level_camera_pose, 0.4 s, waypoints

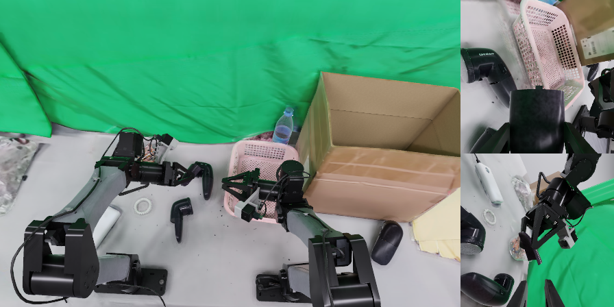R 6 687 347, -98 7 19, 1 -92 39, 19. L -117 720 391, 82 54 22, 58 -72 -39, 53. Camera 877, 2 84 55, 100 -2 0
R501672337402507519501408539019 L471680348582554522558428461053

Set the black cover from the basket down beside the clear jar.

R496674336404517522504430571020 L457690350555574538581463454048
